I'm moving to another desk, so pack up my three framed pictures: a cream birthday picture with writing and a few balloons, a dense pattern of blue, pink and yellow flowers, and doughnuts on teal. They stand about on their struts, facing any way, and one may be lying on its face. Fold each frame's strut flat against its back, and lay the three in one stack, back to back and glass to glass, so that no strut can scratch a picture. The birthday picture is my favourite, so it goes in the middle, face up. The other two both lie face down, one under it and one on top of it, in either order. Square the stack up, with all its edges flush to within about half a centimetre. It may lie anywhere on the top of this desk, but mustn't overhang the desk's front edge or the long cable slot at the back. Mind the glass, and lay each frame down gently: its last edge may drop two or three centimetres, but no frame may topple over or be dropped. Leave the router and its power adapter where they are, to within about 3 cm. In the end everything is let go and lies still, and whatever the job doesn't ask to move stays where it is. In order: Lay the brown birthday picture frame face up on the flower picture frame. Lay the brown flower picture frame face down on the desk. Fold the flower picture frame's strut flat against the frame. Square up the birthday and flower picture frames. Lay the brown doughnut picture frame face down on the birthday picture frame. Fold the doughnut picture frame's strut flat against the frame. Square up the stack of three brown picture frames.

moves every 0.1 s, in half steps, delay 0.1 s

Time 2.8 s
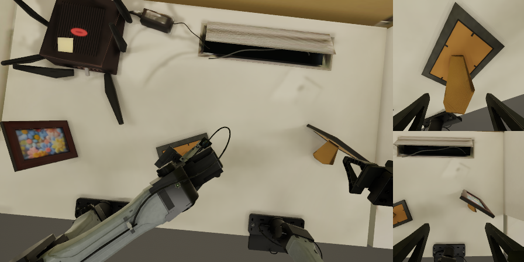C588 R591604237506589545600498491092 L488654226498600499576501436092

hold
L504520501502502499500
L508542499503504497500
L501560496
L494568494501502502500
L494558496
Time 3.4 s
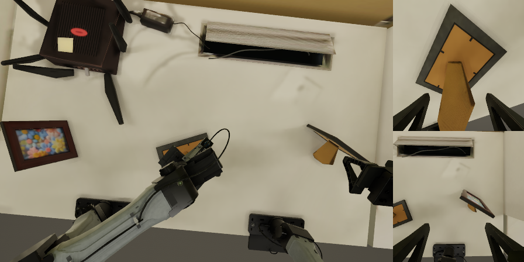C588 R591604237506589545600498491092 L490662226501600501576500435092

L492546496
L495524497
L495510497
hold
